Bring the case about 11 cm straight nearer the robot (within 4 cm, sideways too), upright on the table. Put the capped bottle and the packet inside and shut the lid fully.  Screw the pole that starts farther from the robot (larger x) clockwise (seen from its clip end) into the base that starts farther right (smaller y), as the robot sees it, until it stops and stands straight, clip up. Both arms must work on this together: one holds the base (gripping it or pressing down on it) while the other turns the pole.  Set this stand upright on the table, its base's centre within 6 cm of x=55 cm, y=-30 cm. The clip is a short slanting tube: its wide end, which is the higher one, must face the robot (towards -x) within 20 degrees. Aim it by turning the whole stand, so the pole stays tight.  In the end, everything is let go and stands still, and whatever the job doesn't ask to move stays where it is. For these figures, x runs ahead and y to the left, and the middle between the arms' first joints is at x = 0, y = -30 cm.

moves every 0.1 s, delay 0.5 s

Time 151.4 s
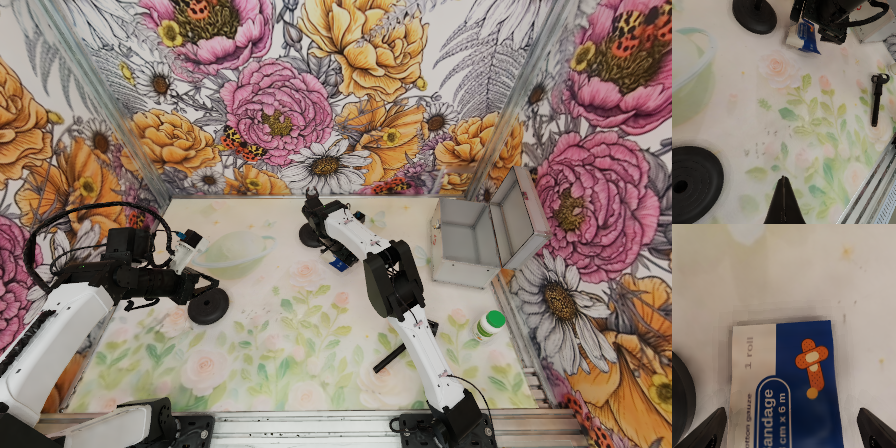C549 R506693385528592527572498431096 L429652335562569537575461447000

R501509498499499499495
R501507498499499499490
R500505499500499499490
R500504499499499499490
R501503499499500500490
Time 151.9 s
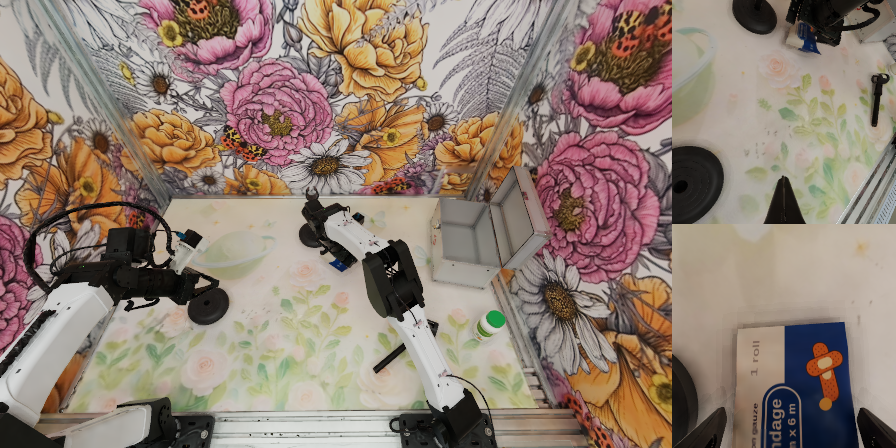C549 R505694386528592529572500431094 L429652335562569537575461447000

R501503498498500500490
R500503499499500500495
R500503499499500500495
R501490499499499500495
R502476499499499500505
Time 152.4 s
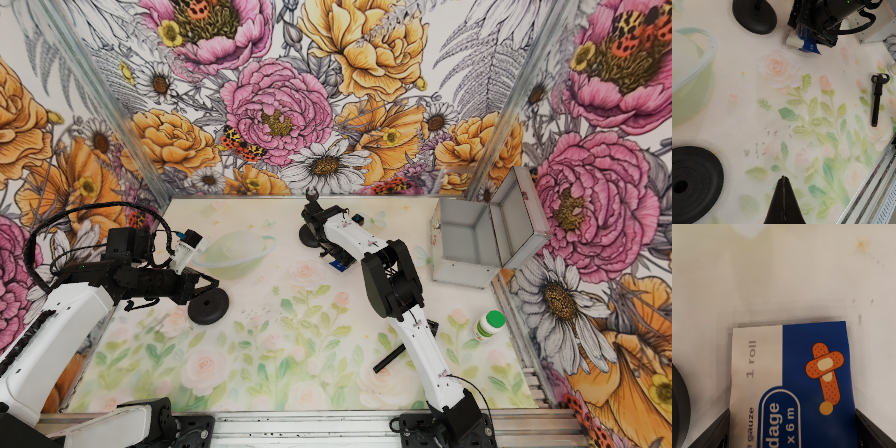C549 R505695386529591529573499431082 L429652335562569537575461447000

R515462498499496500500
R526450499500493501500
R540438498501490502500
R533438504504493504500
R536431508507491505500
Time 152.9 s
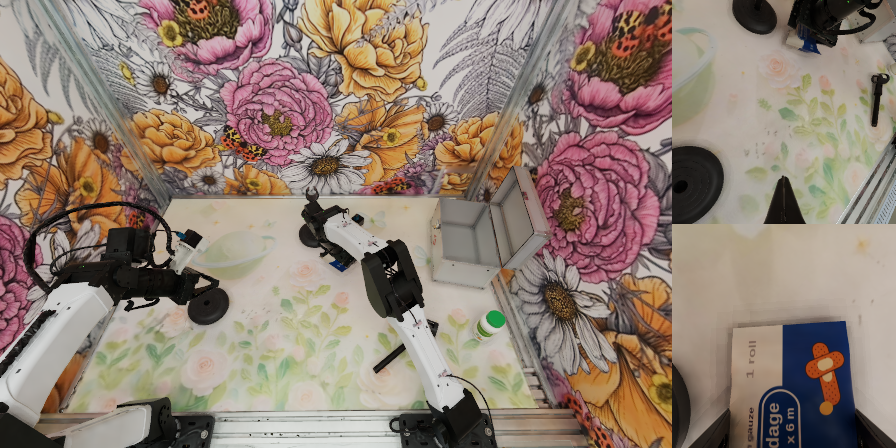C549 R506695386529591529573498432082 L429652335562569537575461447000

R539435506507489505500
R548437500504486503500
R553433501505486504500
R557432504507486504500
R551440502506486503500
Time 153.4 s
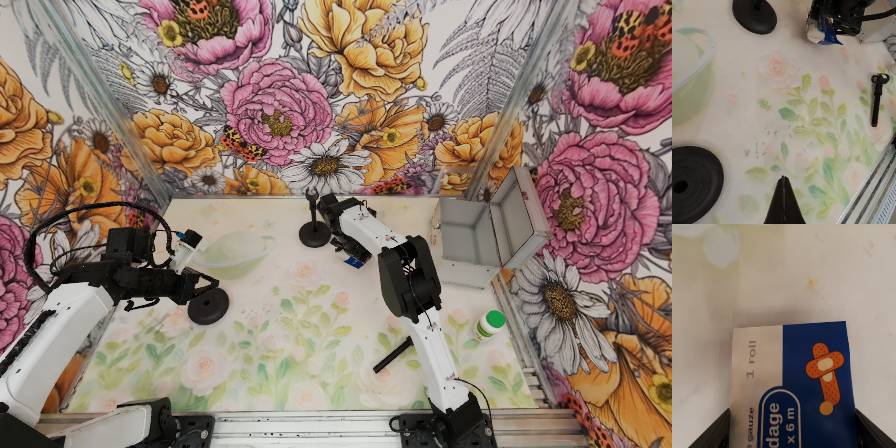C549 R519684384528592527578494437082 L429652335562569537575461447000

R542449500506486503500
R535456499505487502500
R523465498505489502500
R524466499506490503500
R529466498506491503500
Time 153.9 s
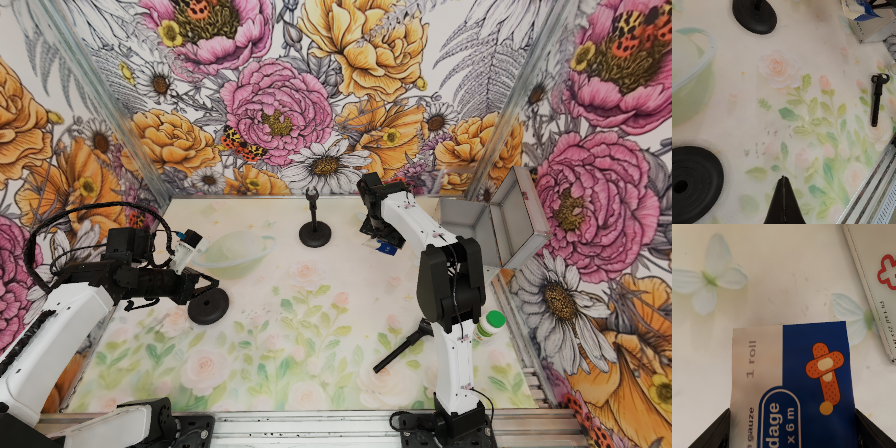C549 R541668383523593529585495447082 L429652335562569537575461447000

R538463499507491503500
R531464500508493502500
R530467499508492502500
R530470499508491502500
R535472499508490503500
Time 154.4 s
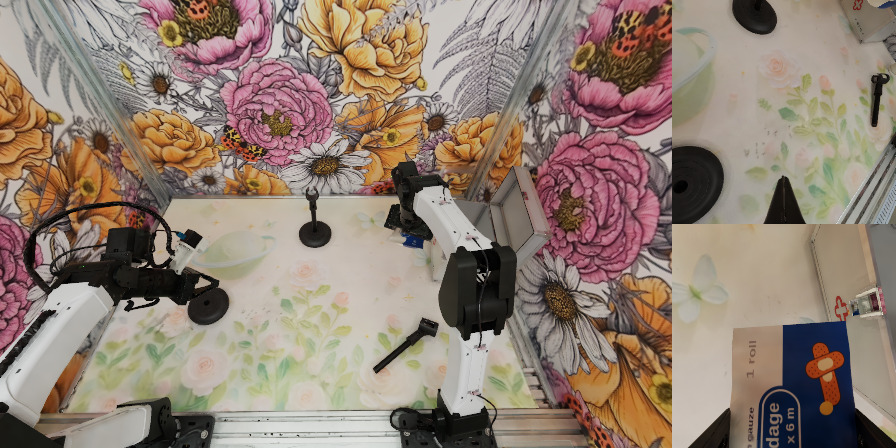C549 R554663381519594529590495458082 L429652335562569537575461447000

R529471501509492502500
R531473502509492502500
R530476502510490501500
R532479502510489502500
R527479503510491501500
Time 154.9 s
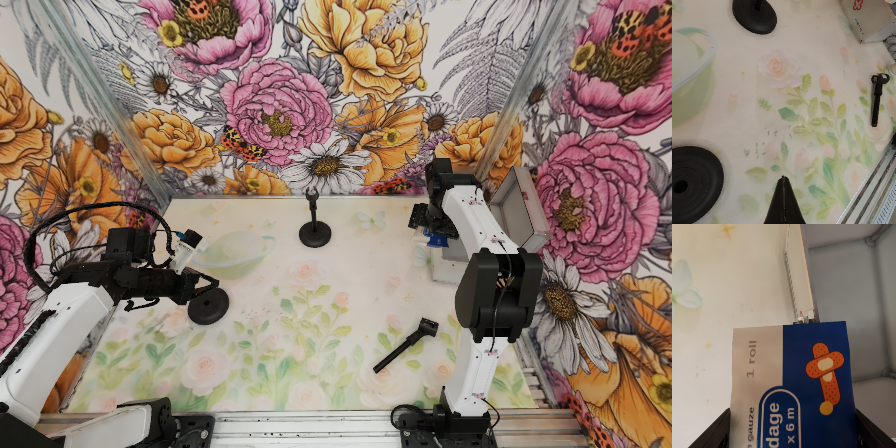C549 R569660380515595529593496464082 L429652335562569537575461447000

R525482504509492500500
R517484506509492500500
R513487506509492501500
R512489506509493501500
R512488507508495501500
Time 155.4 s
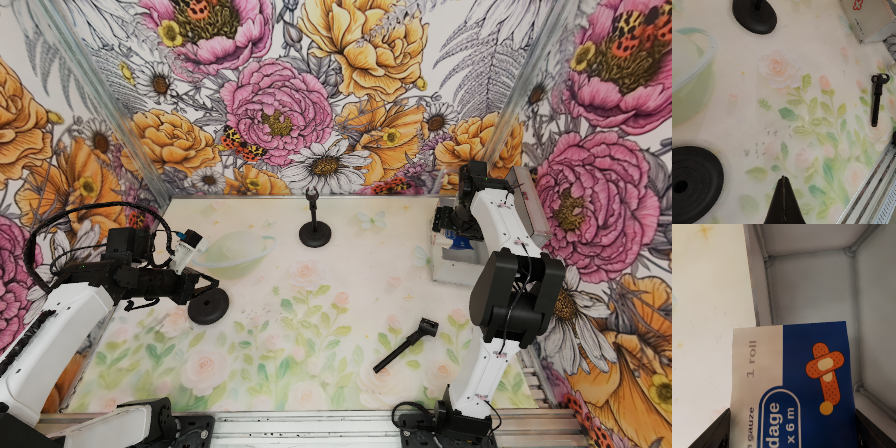C549 R584661378511595530595498470082 L429652335562569537575461447000

R511487507508496500500
R508486508508496500500
R507488508508496500500
R508490507507497501500
R509491507507497501500
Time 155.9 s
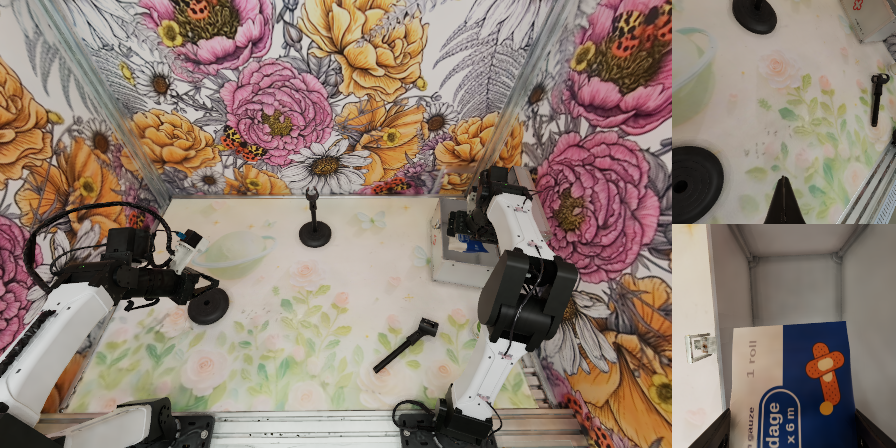C549 R591663377509594532597499476082 L429652335562569537575461447000

R506489507506498501500
R503489507506498501500
R501489507506499501500
R500487507506499501500
R501487507506499501500
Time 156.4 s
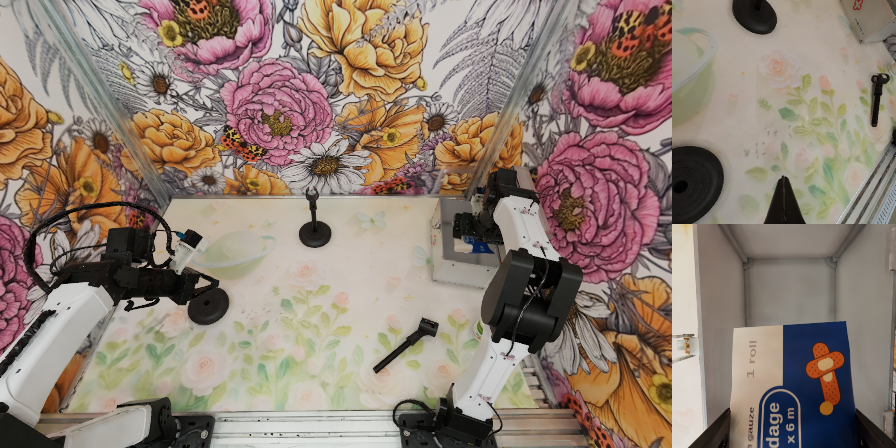C549 R594664377508594534598499479082 L429652335562569537575461447000

R501487507506499501500
R501488506506500500500
R501488505505500500500
R501489504504500499500
R500490502
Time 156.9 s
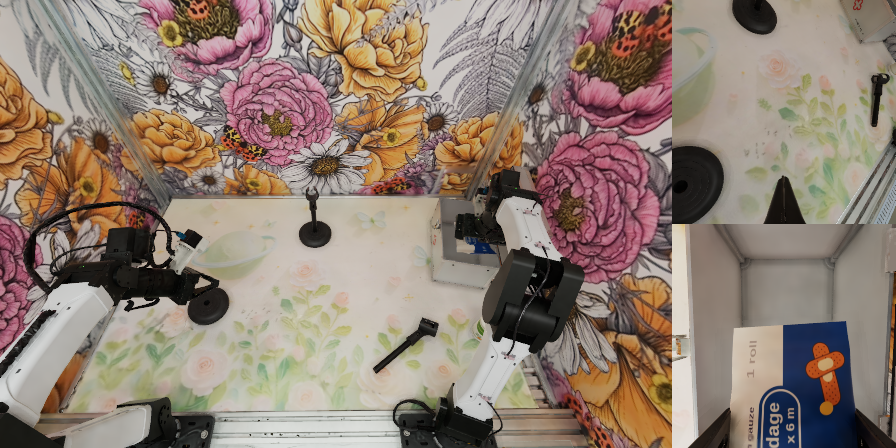C549 R594664377507594534598500480082 L429652335562569537575461447000

R500491501
R500491501
R500491500
R500493500
R500496500
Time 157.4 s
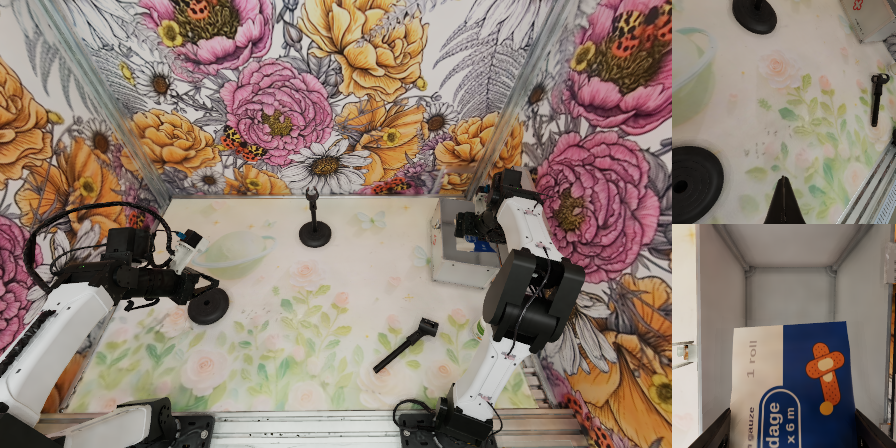C549 R594664379506593537598501481082 L429652335562569537575461447000

hold
hold
hold
R501514501
R502528501500501500500
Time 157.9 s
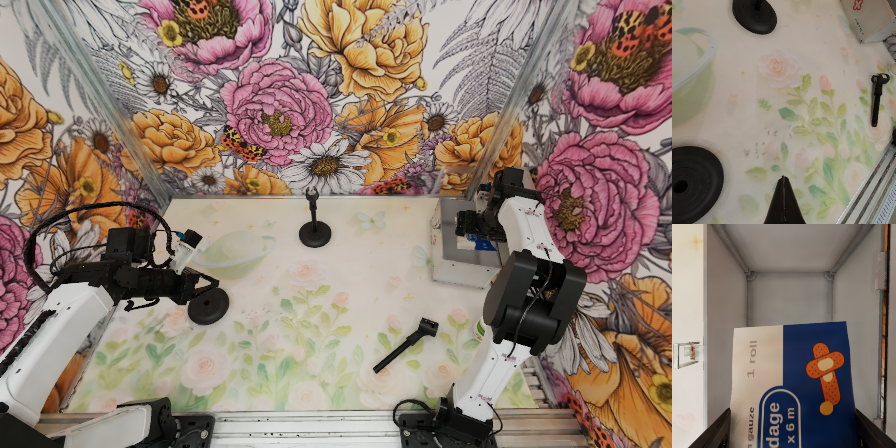C549 R595661379507592539598501481082 L429652335562569537575461447000

R501543500
R500552498
R501542500
R502542503
R502547504
R501547501
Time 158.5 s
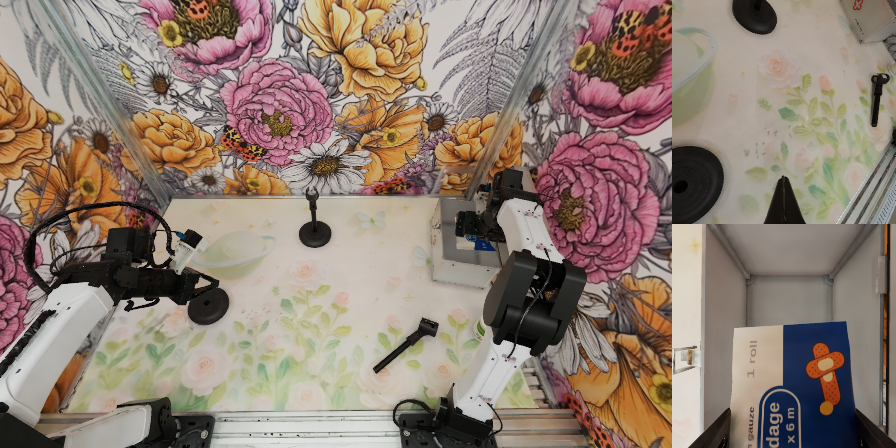C549 R595666379507592539598501481082 L429652335562569537575461447000

R501549500497501501500
R501547499497501501500
R500545498497501501500
R499544496496501501500
R499536496496501501500
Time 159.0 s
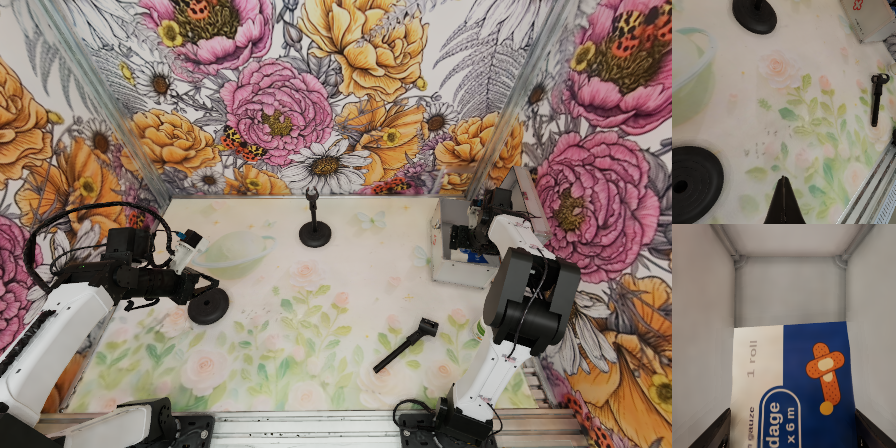C549 R595679379508591541598500481082 L429652335562569537575461447000

R499529496496501502500
R499524495496501502514
R498523494496501502512
R498524492495501502507
R498525491494501502500
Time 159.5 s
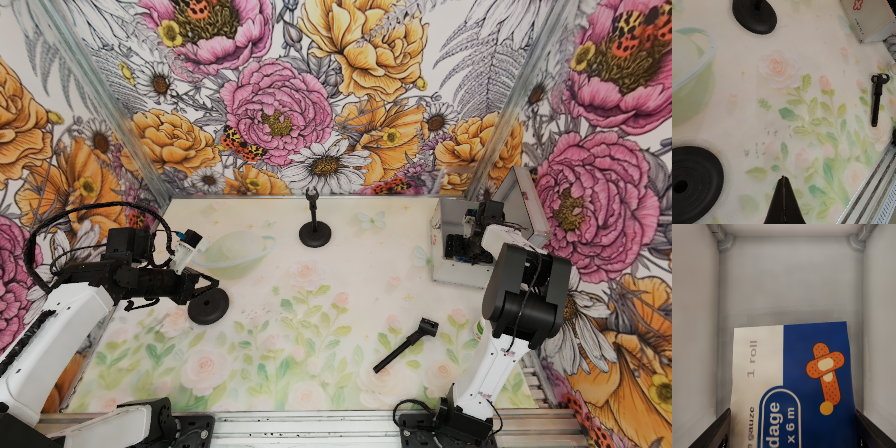C549 R595688380508591542598500481082 L429652335562569537575461447000

R497523491494501502500
R498515493496501502500
R499493496
R500474499
R501460500
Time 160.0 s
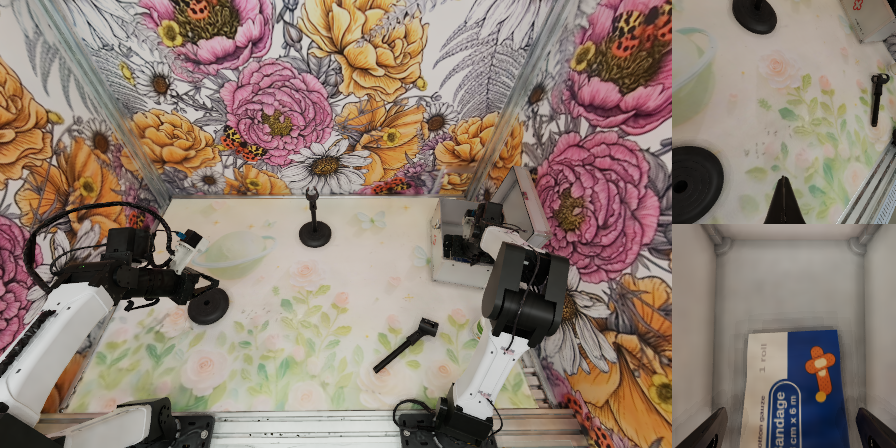C549 R595690380508590542598500481094 L429652335562569537575461447000

R501448501
R502439502
R501436501503500499500
R501437499
R500440497
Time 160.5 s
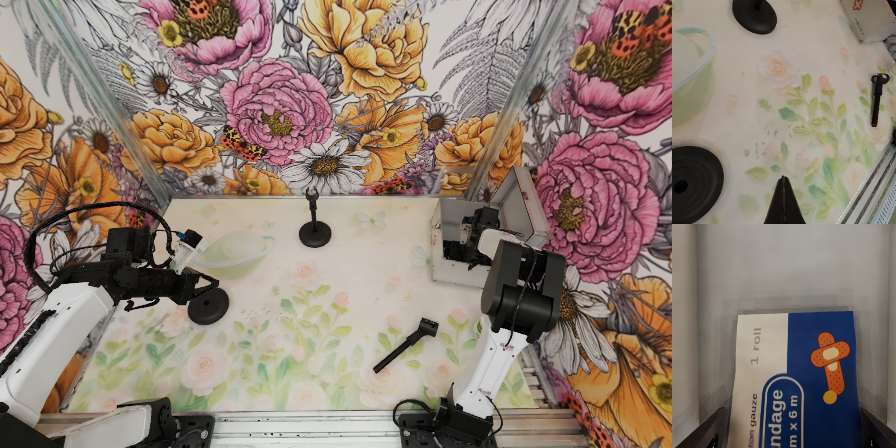C549 R594693378506593536598501480094 L429652335562569537575461447000

R496445488501500498500
R492447481502501497500
R488455468504501496500
R487462460506502496500
R486472457506501496500
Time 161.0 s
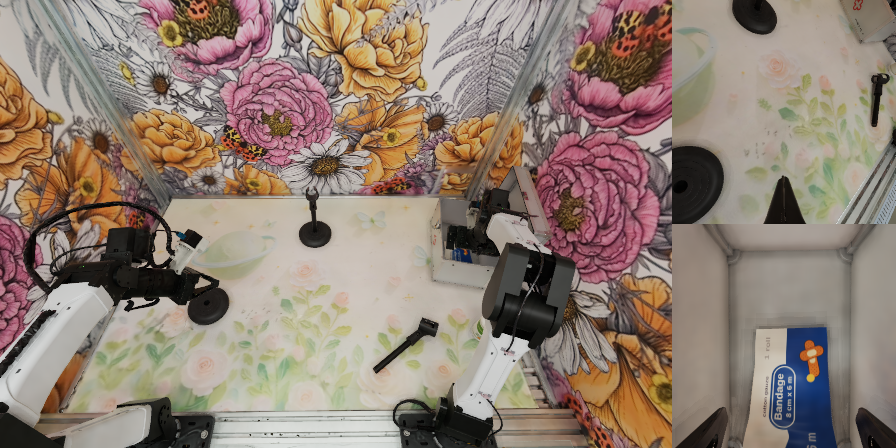C549 R595676381507592538598501480094 L429652335562569537575461447000

R491479460507500495500
R496482463509500495500
R499485461509499495500
R501484476508499495500
R506485476509498496500
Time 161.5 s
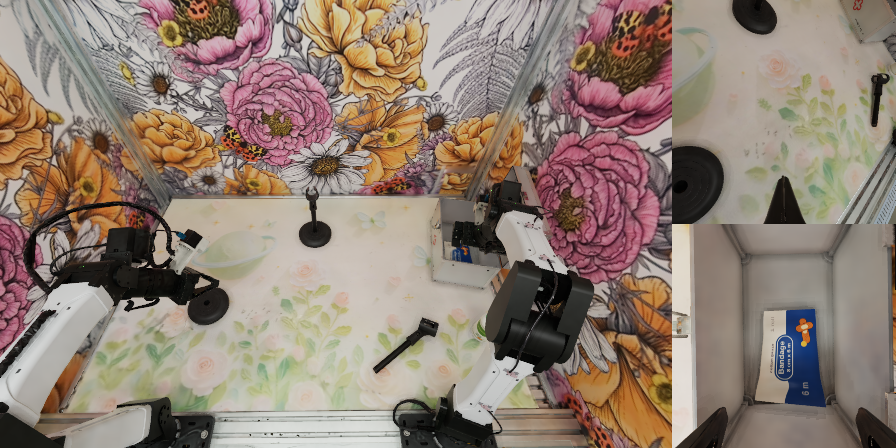C549 R592664368509592539598500478094 L429652335562569537575461447000

R507489474509497496500
R507494462508497497500
R504490474508496497500
R503489477509495497495
R503493475509494497495
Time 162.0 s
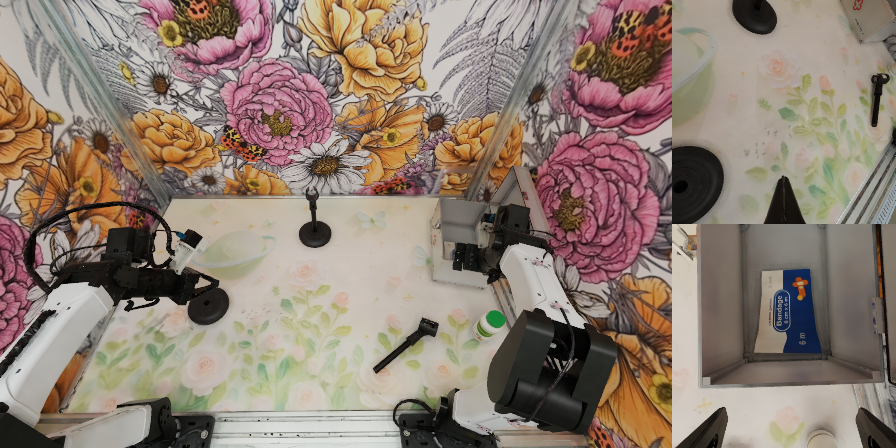C549 R590663354513589544597498477094 L429652335562569537575461447000

R504497465508494498500
R502494475507494498500
R501494477508493498500
R499499473508492499500
R498503467507493499500
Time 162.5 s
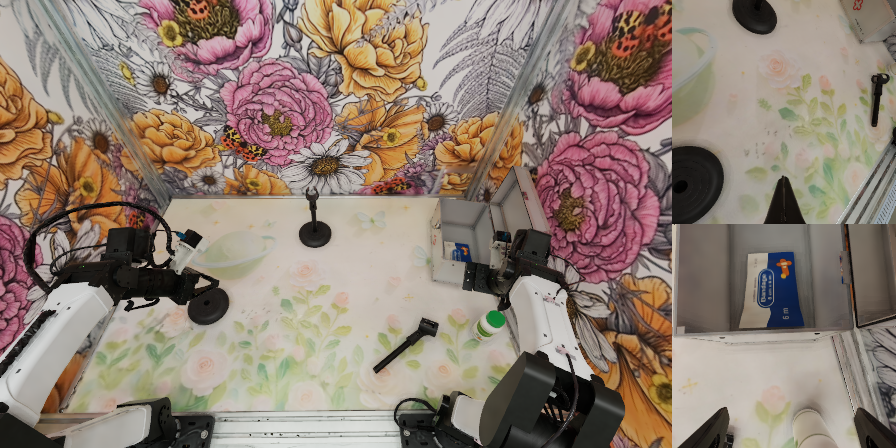C549 R592665339514587548597498476090 L429652335562569537575461447000

R498498475507493498500
R494499482506491499500
R492501485505491500500
R491503484505492500500
R491501486505493500500
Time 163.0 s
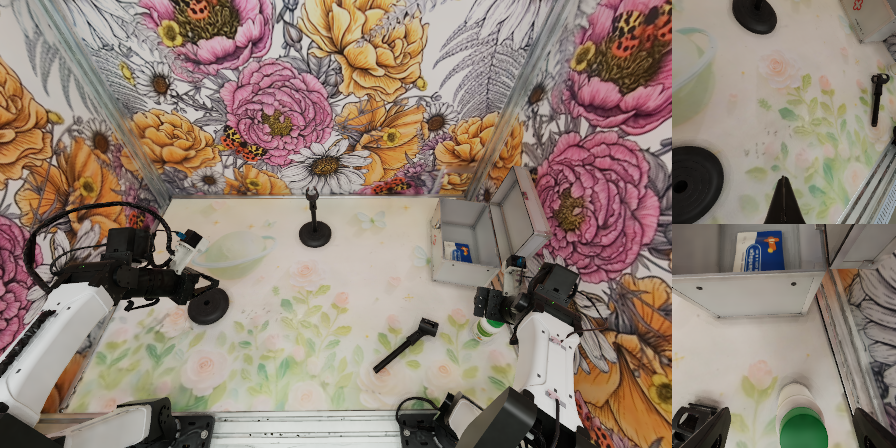C549 R596668325515583553597500474090 L429652335562569537575461447000

R491499489505493499500
R491498492504494499500
R491499493504494500500
R492498494503494500500
R492499494503495500500
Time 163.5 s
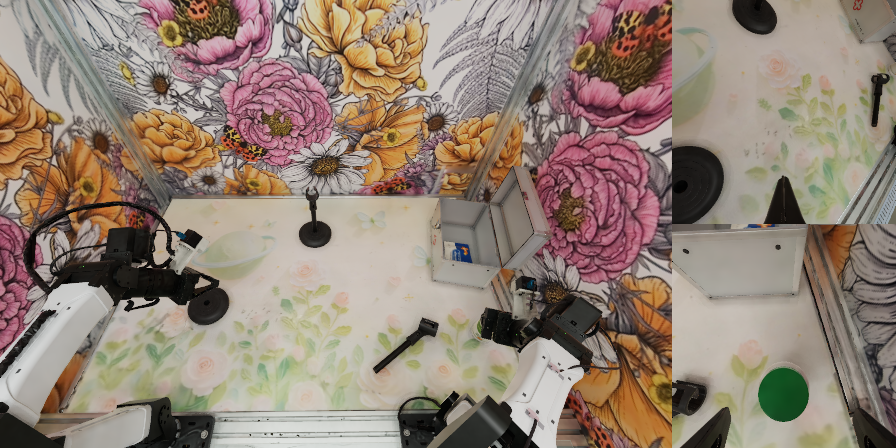C549 R596670317513581557597501477090 L429652335562569537575461447000

R492499494503495500500
R492498496503495500500
R492496499503496500500
R492495501503496500500
R492495501503496500500
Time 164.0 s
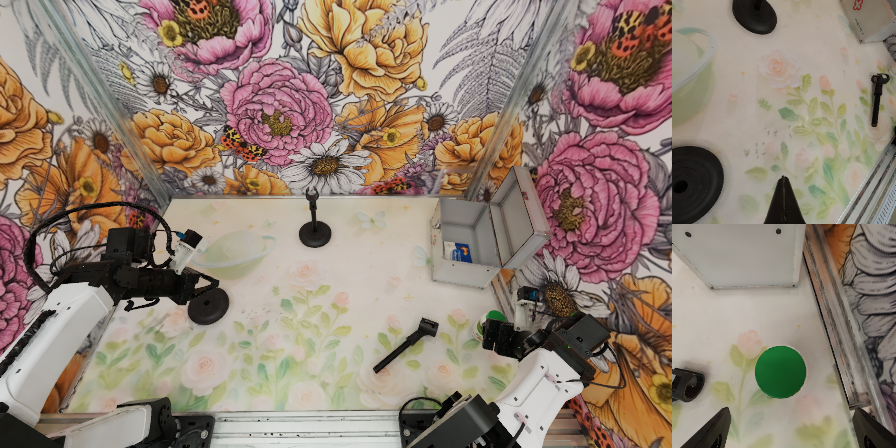C549 R596671313512580559598501479090 L429652335562569537575461447000

R493495501503496500500
R493496501502497500500
R494496501502498500500
R496498501
R498500500
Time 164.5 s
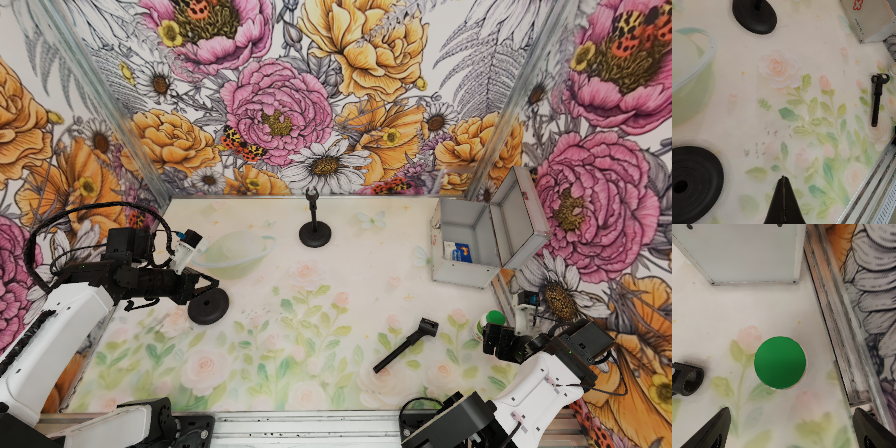C549 R596672312512579560598501480090 L429652335562569537575461447000

hold
hold
hold
hold
R502511508
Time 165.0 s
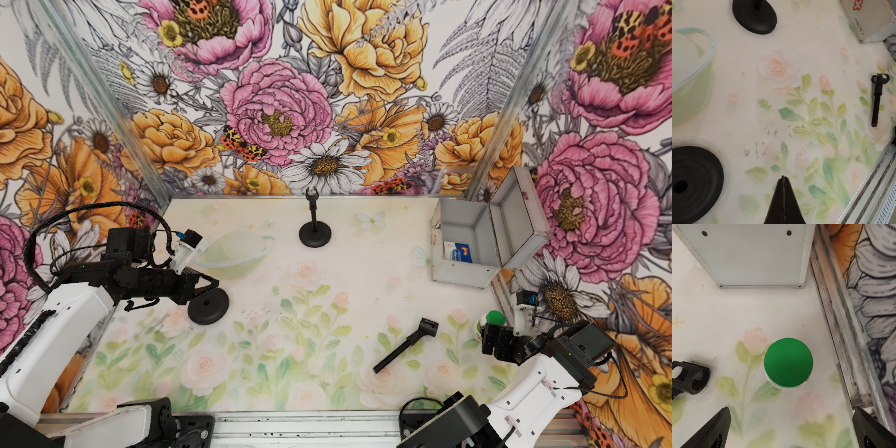C549 R594671312510578562598501482090 L429652335562569537575461447000

R504521517
R506526521
R511523522
R516515520501504496500
R517509519502504494500
R516507517502504494500
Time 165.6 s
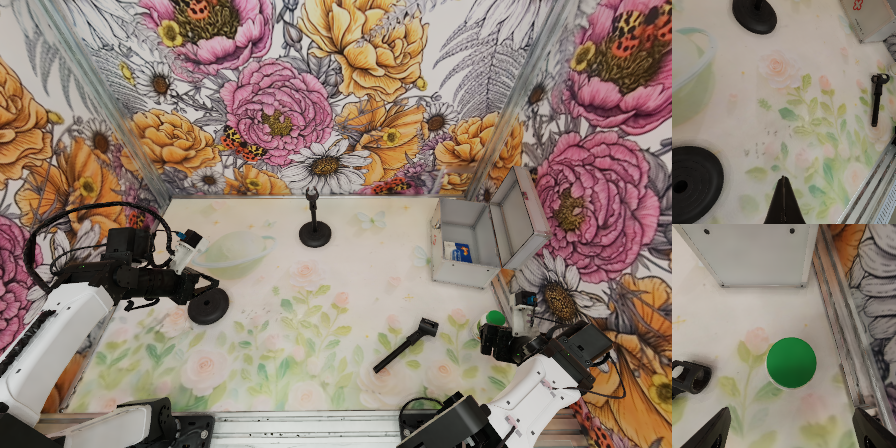C549 R593673313508578562599502484090 L429652335562569537575461447000

R514508514502504495500
R512504510501504496500
R511500507501503496500
R510498504501503496500
R508498503501503497500
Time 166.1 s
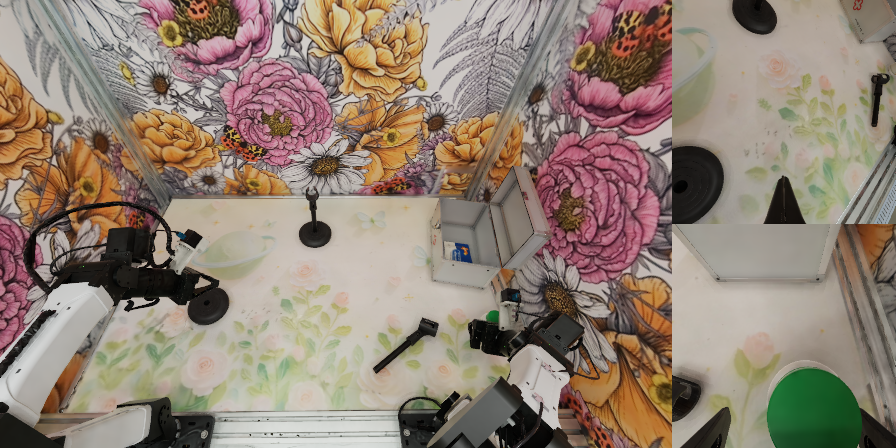C549 R593683320505579561599505485090 L429652335562569537575461447000

R507499502500503497495
R506499502500503498495
R505500501500502498490
R503500501500501499490
R502500500500500499490
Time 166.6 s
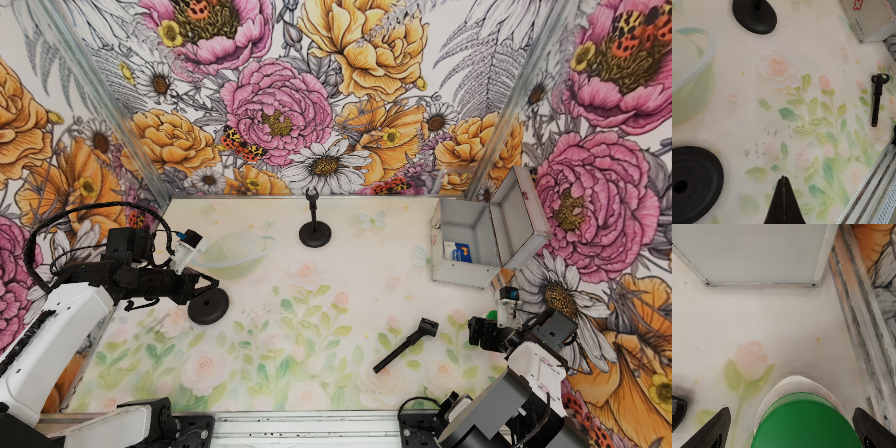C549 R595684322507578562599503484090 L429652335562569537575461447000

R501501500500500500490
R500500500500500500490
R500500500500500500490
R499500500500500500490
R499500500500500500490
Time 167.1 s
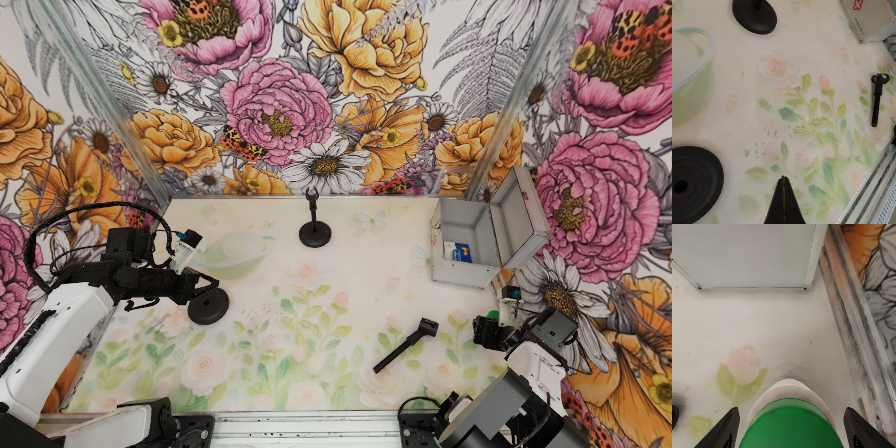C549 R596684322510578562598501482074 L429652335562569537575461447000

R499500500500500500490
R500500500500500500490
R500499500500500500490
R500499500500500500490
R500499500500500500495
